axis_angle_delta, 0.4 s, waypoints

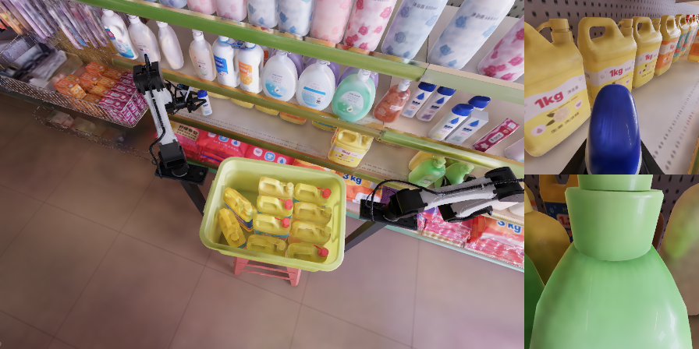R 260 -734 79, 99 -3 -14, -2 -100 1, 62. L 437 485 126, 59 -80 -13, -81 -59 0, 37. Camera -407 -17 1077, 45 10 -89, 22 -98 0

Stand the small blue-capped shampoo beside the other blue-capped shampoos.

right position: 0.0 -0.2 0.7; rotation: 1.00 -0.04 -0.03 0.5; gripper: 2.2
left position: -4.0 0.3 2.0; rotation: 0.08 -0.66 0.74 3.8; gripper: 0.0
